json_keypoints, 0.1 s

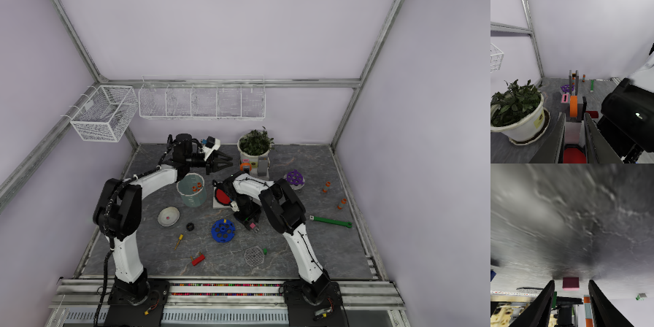R 257 -95 16, -27 -26 -93, 69 -72 0, 48. L 414 -3 252, 5 -99 -11, -100 -5 1, 24. Camera -132 -64 886, 64 0 -77, 0 -100 0
{"right": {"points": [289.4, -63.9, 127.3, 233.2, -70.5, 16.1, 280.4, -119.7, 16.1]}, "left": {"points": [407.8, 116.0, 264.8, 392.1, -4.3, 251.8, 435.9, -1.9, 251.4]}}

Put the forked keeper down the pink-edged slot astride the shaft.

{"right": {"points": [287.5, -61.6, 126.9, 232.4, -69.4, 15.3, 279.6, -118.0, 16.0]}, "left": {"points": [408.1, 116.0, 264.8, 392.2, -4.2, 251.8, 435.8, -2.0, 251.4]}}
